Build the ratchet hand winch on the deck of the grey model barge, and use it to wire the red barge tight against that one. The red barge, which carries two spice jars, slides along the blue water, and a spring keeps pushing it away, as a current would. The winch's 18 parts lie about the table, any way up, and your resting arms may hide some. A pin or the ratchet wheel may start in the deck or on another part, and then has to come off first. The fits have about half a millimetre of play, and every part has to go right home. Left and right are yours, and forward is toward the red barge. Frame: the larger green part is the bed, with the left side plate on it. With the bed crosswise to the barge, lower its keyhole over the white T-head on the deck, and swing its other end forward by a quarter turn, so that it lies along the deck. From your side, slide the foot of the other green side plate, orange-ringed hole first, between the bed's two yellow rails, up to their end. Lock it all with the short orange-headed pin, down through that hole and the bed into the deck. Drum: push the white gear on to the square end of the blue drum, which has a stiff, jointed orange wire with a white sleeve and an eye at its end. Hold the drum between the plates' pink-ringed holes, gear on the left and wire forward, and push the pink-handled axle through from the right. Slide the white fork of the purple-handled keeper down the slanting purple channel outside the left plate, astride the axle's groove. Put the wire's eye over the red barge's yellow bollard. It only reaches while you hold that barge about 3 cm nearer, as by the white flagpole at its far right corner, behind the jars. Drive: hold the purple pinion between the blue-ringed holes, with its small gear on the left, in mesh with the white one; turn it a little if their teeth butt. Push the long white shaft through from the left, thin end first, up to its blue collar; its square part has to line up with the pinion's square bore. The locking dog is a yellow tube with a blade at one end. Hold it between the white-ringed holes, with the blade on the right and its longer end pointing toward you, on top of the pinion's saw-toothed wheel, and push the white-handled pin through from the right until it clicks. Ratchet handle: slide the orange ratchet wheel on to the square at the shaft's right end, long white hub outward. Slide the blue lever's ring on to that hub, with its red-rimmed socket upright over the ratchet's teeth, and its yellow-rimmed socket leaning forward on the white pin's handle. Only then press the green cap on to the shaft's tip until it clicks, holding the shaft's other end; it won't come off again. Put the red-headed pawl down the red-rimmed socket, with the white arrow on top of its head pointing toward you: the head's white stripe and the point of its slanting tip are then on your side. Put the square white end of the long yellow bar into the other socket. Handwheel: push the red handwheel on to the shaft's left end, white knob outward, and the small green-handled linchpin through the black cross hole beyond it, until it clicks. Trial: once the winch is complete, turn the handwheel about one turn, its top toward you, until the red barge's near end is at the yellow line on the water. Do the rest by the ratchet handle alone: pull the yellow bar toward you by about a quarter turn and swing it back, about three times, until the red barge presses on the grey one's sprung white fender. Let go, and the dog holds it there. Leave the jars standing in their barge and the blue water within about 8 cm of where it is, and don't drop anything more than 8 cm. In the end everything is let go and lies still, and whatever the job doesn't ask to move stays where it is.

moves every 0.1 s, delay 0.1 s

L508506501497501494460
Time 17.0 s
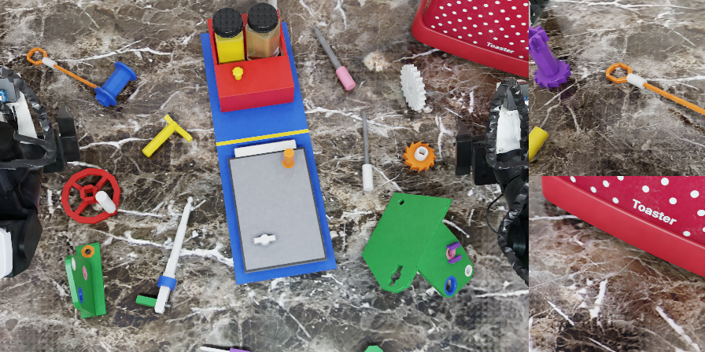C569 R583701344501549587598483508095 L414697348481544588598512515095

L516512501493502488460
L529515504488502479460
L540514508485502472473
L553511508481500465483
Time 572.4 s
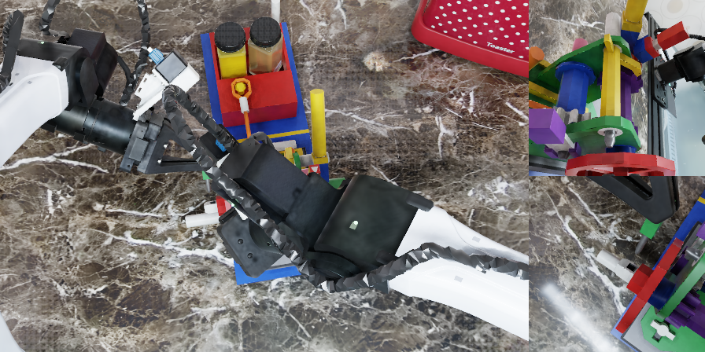C569 R492672299453584528574519564030 L482680321591533474510423437009

R499502506478524511500
R499502505481520509500
R498502504486514506500
R498503504490509504500
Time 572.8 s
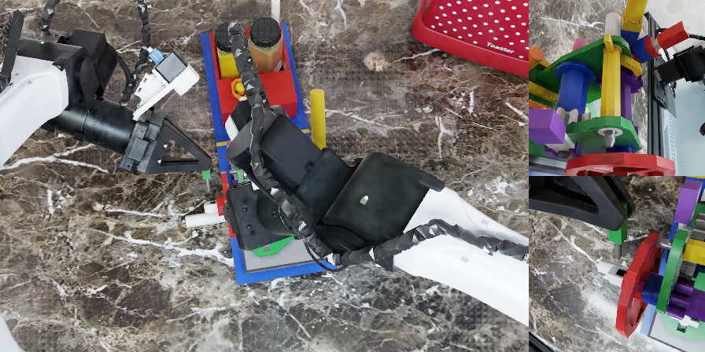C569 R493670302450583524584539539030 L482680321591533474510423437009

R498504502494505502500
R498505501496503501500
R498505500497501500500
R498505500
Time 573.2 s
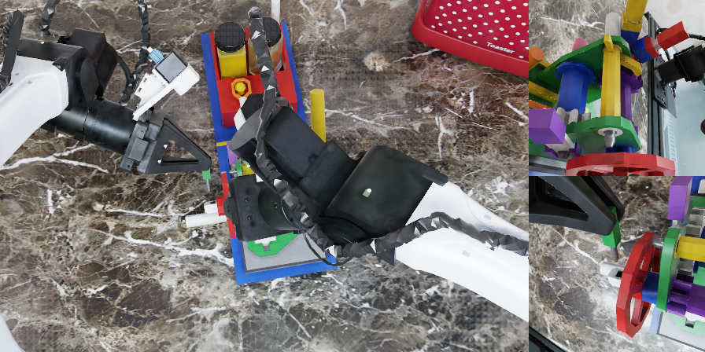C569 R493670302449583523585543531030 L482680321591533474510423437009

R498505500
R498505501
R498505501
R498503501
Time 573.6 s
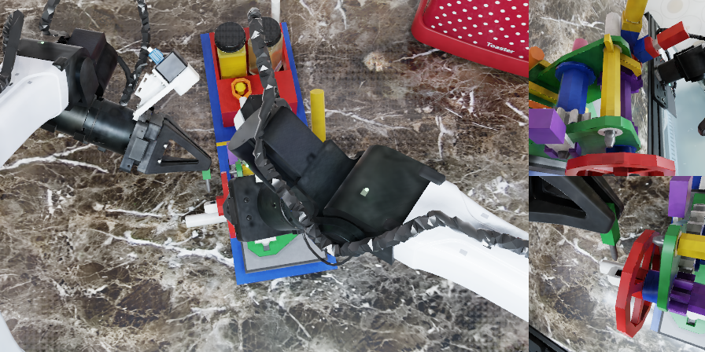C569 R493671302450584522585543530030 L482680321591533474510423437009

hold
hold
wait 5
L501501500500499500492
hold
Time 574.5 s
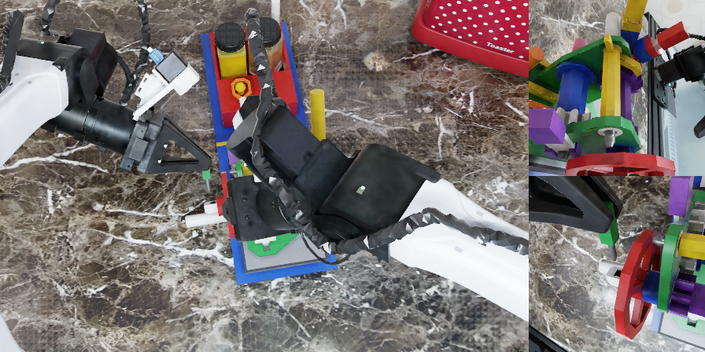C569 R493672302450584521585543530030 L482680321591533474510423437009

hold
L500501497500499499492
L500501496
L500500496
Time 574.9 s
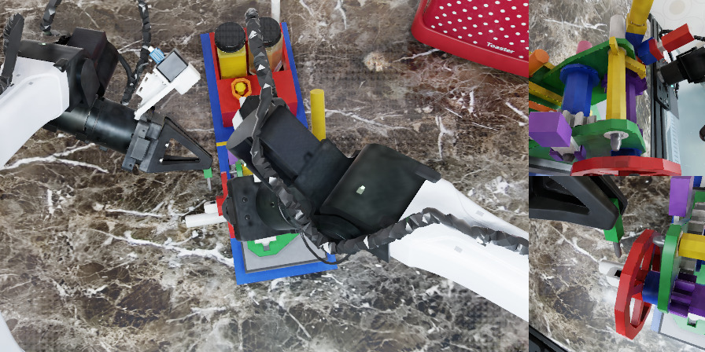C569 R493672302450584522585543530030 L483681321591533475511423437009

L501496498
L501494498
L501495498
L501495498
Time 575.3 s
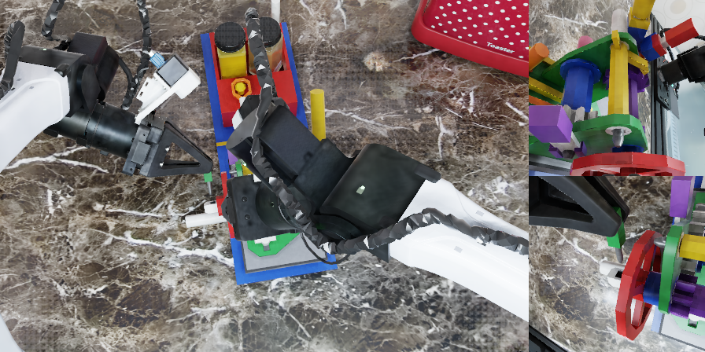C569 R493671302450584522585543530030 L483682320591533475511423437009

L501496498501499498492
L501496498
L501496498
L501496500
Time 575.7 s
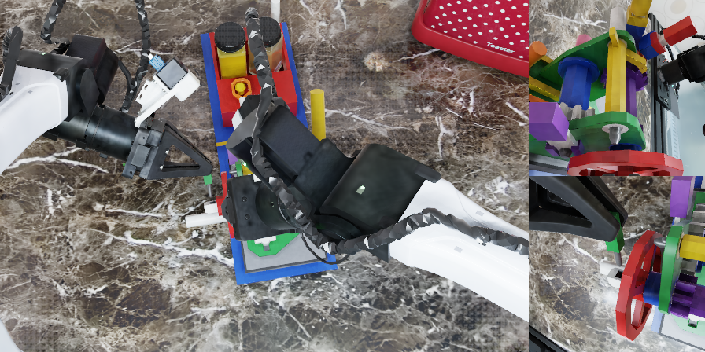C569 R493671302450584522585543530030 L483682320591533476511423437009

L501498500
hold
L501500498
L501501498500499499492
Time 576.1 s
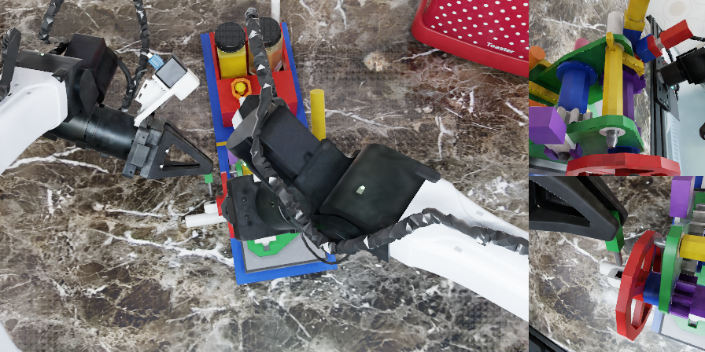C569 R493671302450584522585543530030 L483681320592532476511424436009

L501501498
L500501499
L500501499
L500501498
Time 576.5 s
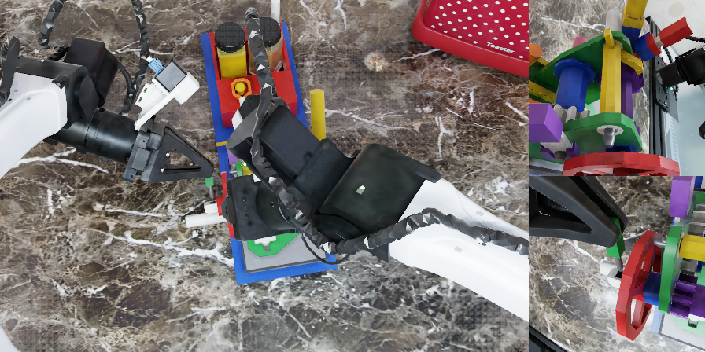C569 R493671302450584522585543530030 L483682319592532477511423437009

hold
hold
hold
hold
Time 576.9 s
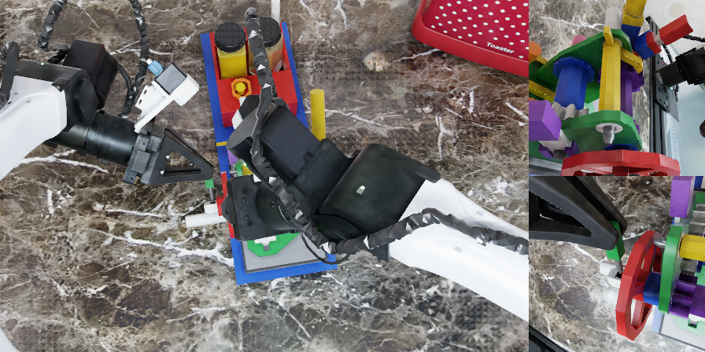C569 R493671302450584522585543530030 L483682318592532477511424436009

hold
L500501500
L501501499
L501502499
L500502498
L500502498501500499492
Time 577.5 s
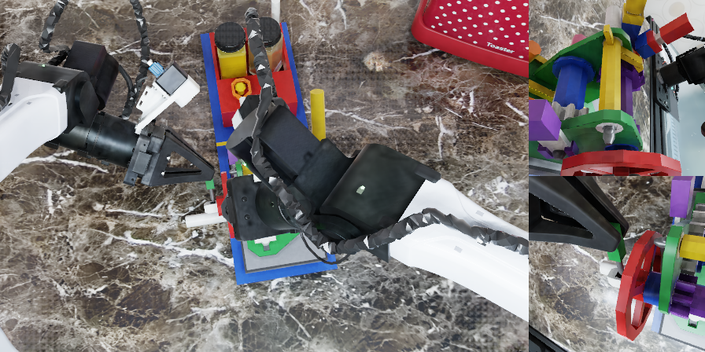C569 R493671302450584522585543530030 L483682318592532477511424436009

L500502498
L500502497
L501502497
L501502498
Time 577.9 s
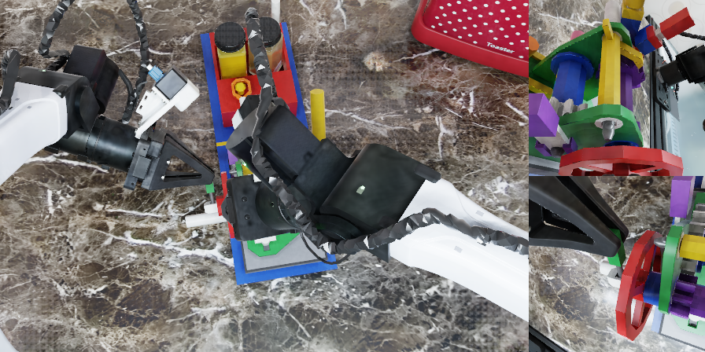C569 R493671302450584522585543530030 L483683317592531477510424436009

hold
hold
hold
L501504498499501501492
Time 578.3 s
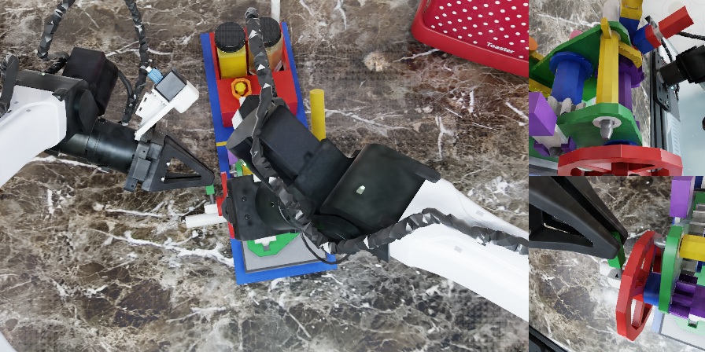C569 R493671302450584522585543530030 L483683317592531478510424436009

L501506496
L501509494498501502492
L501511491497501503492
L501514489496501504492
L501516488495502505492
L500513490496501505492
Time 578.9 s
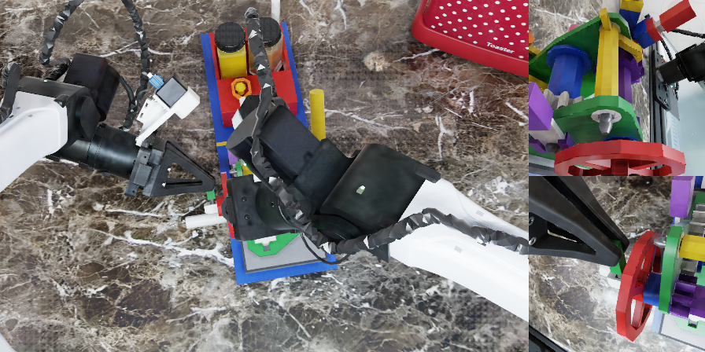C569 R493671302450584522585543530030 L484685315592531477510423437009

L499512491496501505492
L499510492497501504492
L499510493497501504492
L499510493496501505492
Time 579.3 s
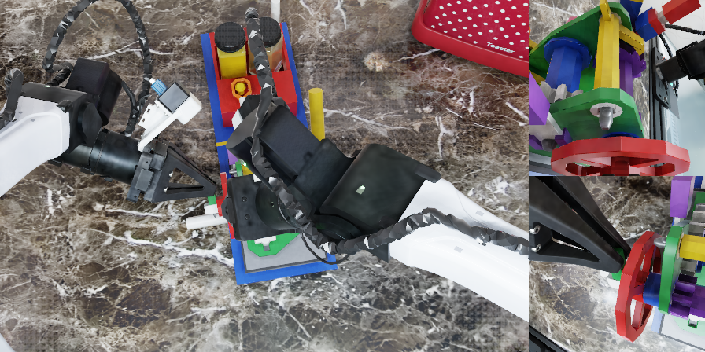C569 R493671302450584522585543530030 L484686314592531477510423437009

L499510493496501505492
L499510493496501505492
L499510493496501505492
L499509493496501504492
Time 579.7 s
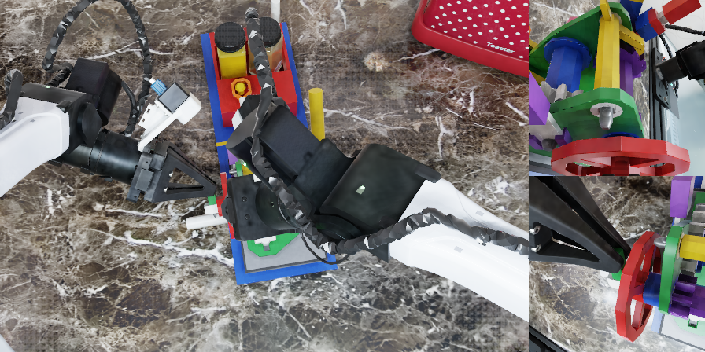C569 R493671302450584522585543530030 L484686314592531477510423437009

L499509493497501504492
L499509493497501504492
L499509494497501504492
L499509494497501504492
L499508494496501504492
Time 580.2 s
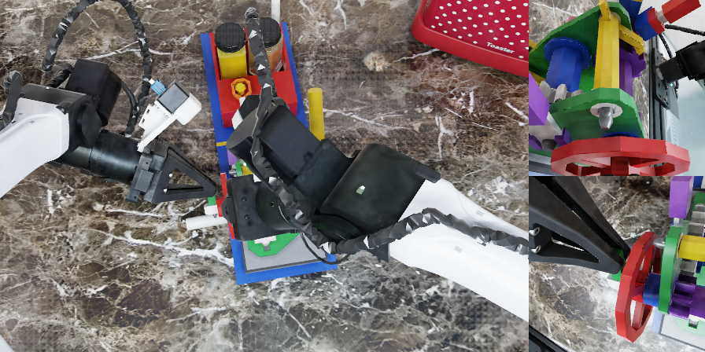C569 R492671302450584522585543530030 L484686314592531477510423437009

L499508494497501504492
L499508494497501504492
L499508494496501504492
L499508494496501504492
L499508494496501504492
L499508494496501504492
L499508494496501504492
R504497497 L500503498499501502528
R508495495499500499500 L501499501501500499528
R514489491 L500498502501500499521
R519482487 L497492510503498497500
R523474485 L494490513504497496500
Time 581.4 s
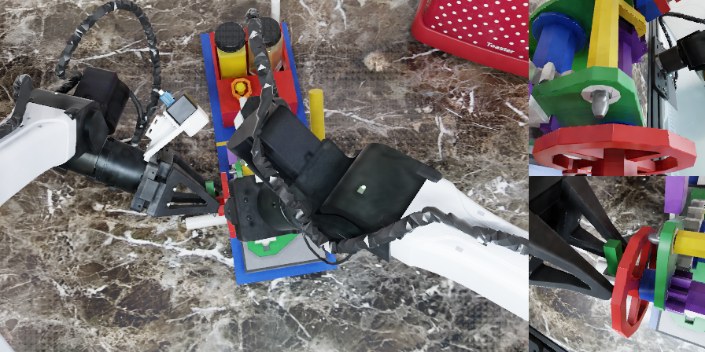C569 R494671302451585521586542530030 L485688310590533473511421439035

R524470483 L493490515505497496500
R523473485 L491489515505497496500
R521479485 L489488516506498496500
R518486488 L486487517506498496500
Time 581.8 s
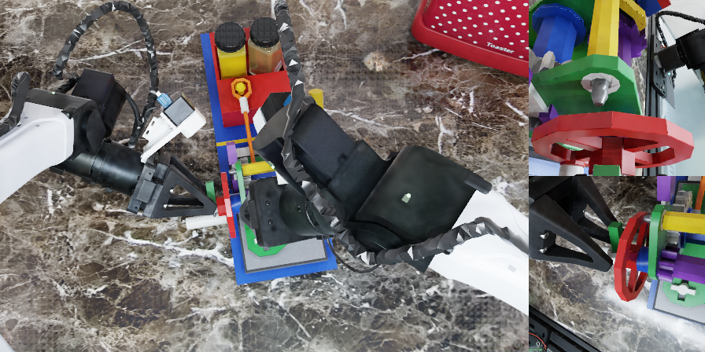C569 R499663299449583522585544530030 L483688309590534473512420441035

R515489489 L485487518507498496500
R511492492 L481492517512499498500
R508494494500500500500 L479497516516501501500
R507495495 L479505514527503505500
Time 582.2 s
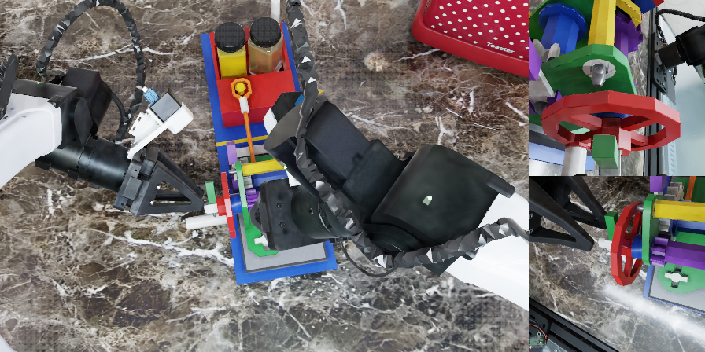C569 R501660297450584521585543529030 L479687310590535474512422438035

R507495495 L480510512537505509500
R506496495 L483512506541505510500
R506498495 L484509506543505511500
R505499496 L487506510539504509500
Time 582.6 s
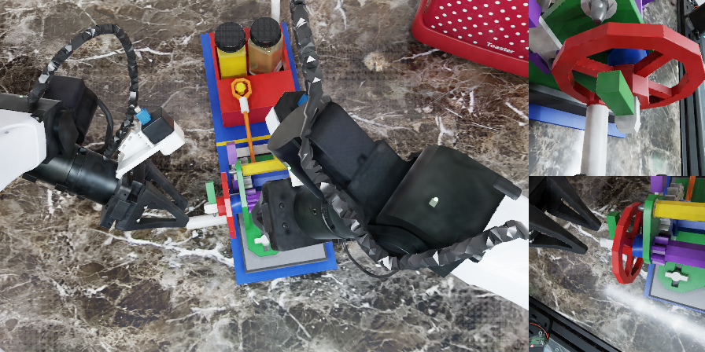C569 R502659297450583522585544530030 L474692307584550478515441421035

R504501497 L489504514534502507500
R503504498 L493501515526501504500
R502505498 L495498514521501501500
R501504499 L497493517516500499500
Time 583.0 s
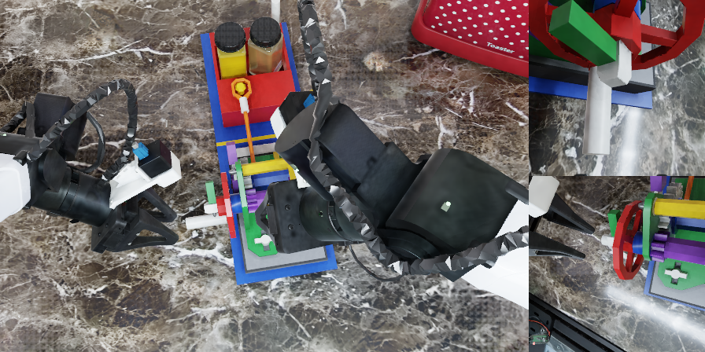C569 R503658296449583522585544530030 L470696304577563488516462409035

R500502499 L499491518513500497500
R500501500 L500489519511499496500
L501489518510499496500
L501489517510499496500
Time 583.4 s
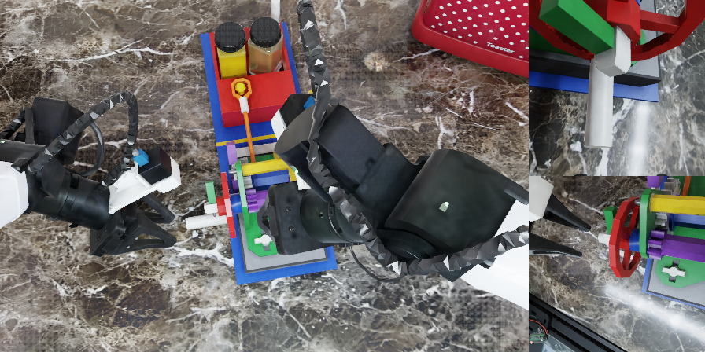C569 R503659296450584522585543530030 L469697304576564490516466407035

L501489516509499496500
L501489514508499496500
L501491511506500497500
L501492508504500497500
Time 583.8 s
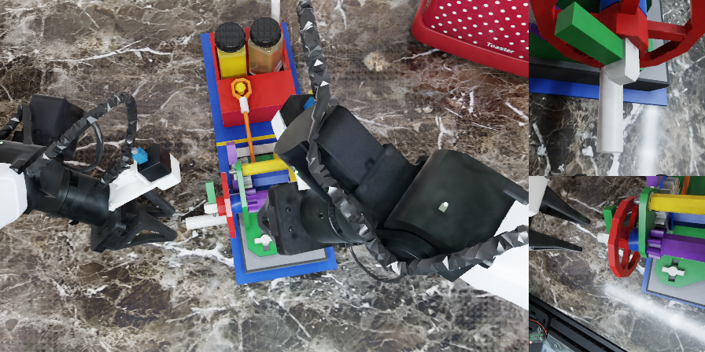C569 R503659296450584522585543530030 L470696306576564493516471406035

L501493506502500497500
L502494504
L501497501
hold
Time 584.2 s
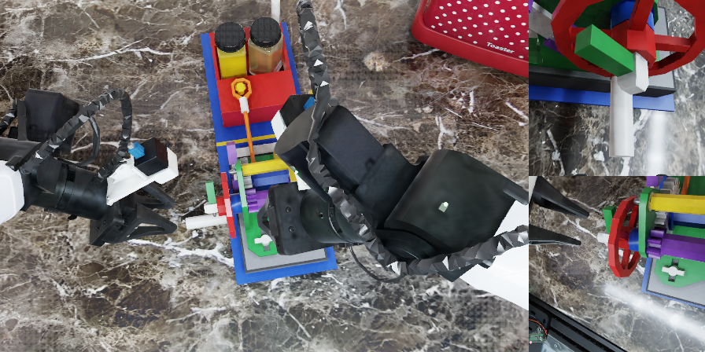C569 R503659296450584522585543530030 L470694308578563495515474405035

hold
hold
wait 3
L505505502500499500496
L511508504501498500500
